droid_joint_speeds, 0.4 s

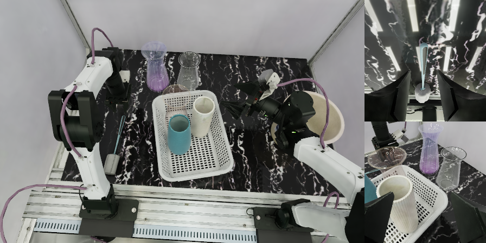R joints 15 78 41 38 -42 1, 351 -88 258, 54 84 2, 84 -54 0, 85. L joints 2 122 101 -70 0 1, 370 322 83, 0 0 -100, 0 -100 0, 39. Camera -38 57 810, 45 1 -89, 6 -100 2

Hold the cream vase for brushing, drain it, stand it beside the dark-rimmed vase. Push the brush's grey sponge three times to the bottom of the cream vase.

[0.19, -0.05, -0.37, 0.35, 0.20, -0.07, 0.00, 0.00, 0.00, 0.00, 0.00, 0.00, 0.00, 0.54]
